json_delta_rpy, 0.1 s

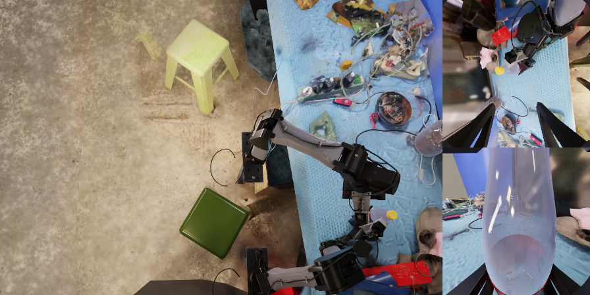R 445 -13 67, 74 66 -10, 66 -75 -1, 60. L 321 41 281, 46 -34 -82, -85 10 -52, 69. Camera -133 -22 1290, 1 22 -97, 100 -2 0

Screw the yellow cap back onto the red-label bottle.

{"right": {"rotation": {"roll": -0.1, "pitch": 0.5, "yaw": 0.0}, "grip": 0.82}, "left": {"rotation": {"roll": -0.1, "pitch": -0.1, "yaw": 0.0}, "grip": 0.76}}
